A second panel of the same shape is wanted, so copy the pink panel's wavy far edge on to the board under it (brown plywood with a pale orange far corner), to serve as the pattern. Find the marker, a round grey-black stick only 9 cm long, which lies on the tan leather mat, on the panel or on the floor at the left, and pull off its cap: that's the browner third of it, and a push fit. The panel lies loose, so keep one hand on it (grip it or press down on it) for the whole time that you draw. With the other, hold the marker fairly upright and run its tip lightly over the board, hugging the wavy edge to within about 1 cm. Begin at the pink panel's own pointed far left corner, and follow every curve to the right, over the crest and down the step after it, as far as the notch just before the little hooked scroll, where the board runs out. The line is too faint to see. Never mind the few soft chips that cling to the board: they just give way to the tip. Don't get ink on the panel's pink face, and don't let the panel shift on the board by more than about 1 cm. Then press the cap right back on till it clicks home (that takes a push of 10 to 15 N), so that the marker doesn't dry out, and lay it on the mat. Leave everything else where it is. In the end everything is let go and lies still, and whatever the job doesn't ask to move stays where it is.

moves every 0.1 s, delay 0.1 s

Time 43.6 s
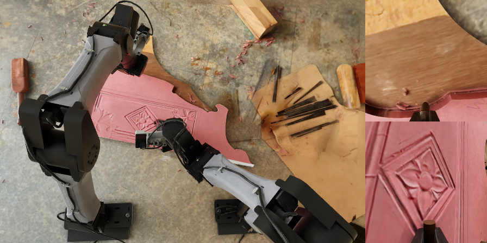C577 R495664287448565555505438578010 L475662334504598522591506459011

R507512494496500497490 L505500502
R507512494496500497490 L502500503
R507511494496500497490 L501499503
R507512494496500497490 L500500503
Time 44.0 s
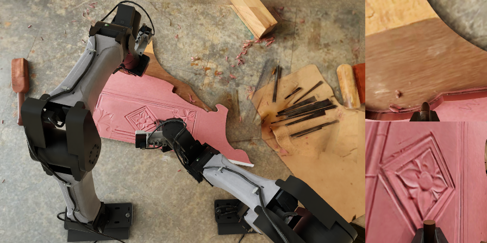C577 R495664287448565555505438578010 L476662334505598521591504458011

R507512494495500497490 L500500503
R507512494496500497490 L500500503
R507511494496500497490 L500500503
R507511493496500497490 L500500503
R507512494496500497490 L500500503
R507512494495500497490 L500500503
R508512494495500497490 L500500503
R507512494496500497490 L500500503
R507512493495500497490 L505505502498500501491
R506512493496500497490 L510511501496500501491
R507511494496500497490 L514511502495500501491
R507512494495500497490 L515511500495500501491
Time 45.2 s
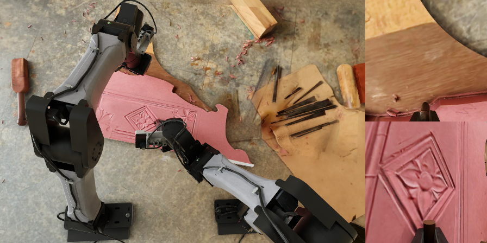C577 R495664287448565555505438578010 L479662336505598520591504458011

R508512494495500497490 L515510499496500501491
R507512493496500497490 L514511495496499501491
R506512493496500497490 L514510491496499501491
R506512493495500497490 L515510487495499501491
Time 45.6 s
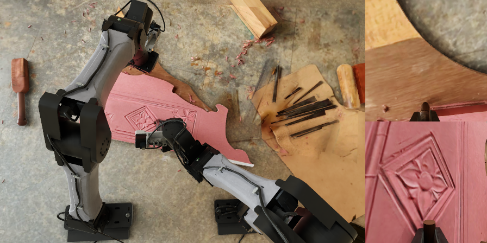C577 R495664287448565555505438578010 L483662337505598519591504458011

R508512494495500497490 L516510485494499501491
R508512494496500497490 L516511483494499502491
R507512494496500497490 L517511482494499502491
R506512493496500497490 L517511482494499502491
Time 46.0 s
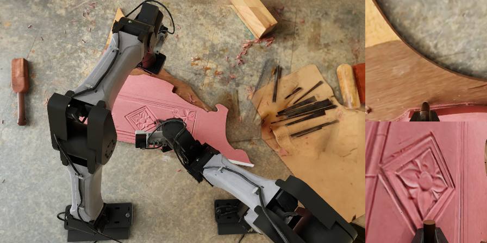C577 R495664287448565555505438578010 L489662335505598518591503458011

R507511494496500497490 L517511482493499502491
R507512494496500497490 L517511483493499502491
R508512494496500497490 L518511485494499502491
R507512494495500497490 L518511486494499502491
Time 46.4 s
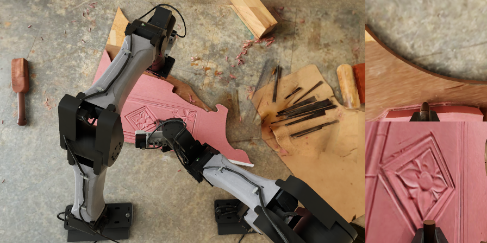C577 R495664287448565555505438578010 L495662332504599517591503458011

R507512494496500497490 L519511487494499502491
R507512493495500497490 L520510487495499502491
R507511493496500497490 L519510486495499502491
R507511494496500497490 L518510486495499501491
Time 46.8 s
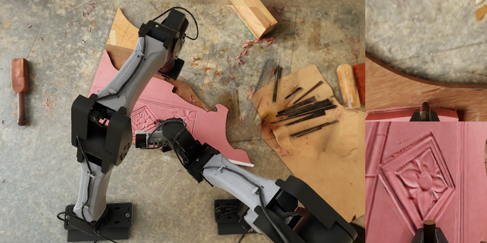C577 R495664287448565555505438578010 L503662330503599515591503458011

R507512494495500497490 L511510489496499501491
R507512494496500497490 L509509490496499501491
R507512494496500497490 L507508491497499501491
R507511493496500497490 L508507491497499501491
